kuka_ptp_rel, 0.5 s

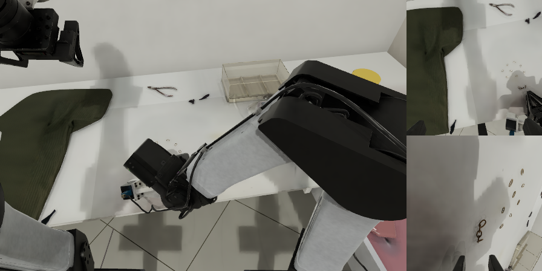R joints 61 94 37 -1 35 -54, 247 44 26, 71 10 -70, 67 21 71, 23. L joints 13 77 98 -83 7 12, 279 243 305, 48 -1 -88, -1 -100 0, 94. Camera -130 -22 560, 68 1 -73, 1 -100 -1

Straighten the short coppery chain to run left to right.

R: PTP_REL {A1 -5.01, A2 2.41, A3 12.82, A4 -20.18, A5 -11.58, A6 0.81}
R: GRIP(23.9)
L: GRIP(94.6)
